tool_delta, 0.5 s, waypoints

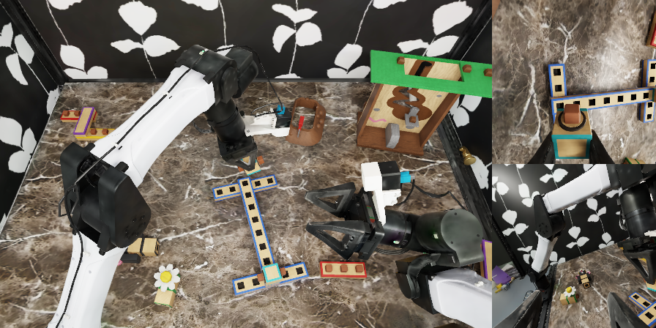R 105 469 202, -98 -14 16, 10 37 92, 65. L -1 572 366, 33 94 -13, 18 -19 -96, 31. Camera 712, -1 85 53, 100 1 0

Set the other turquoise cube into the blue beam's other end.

R500500500500500500501 L476483530500490497469
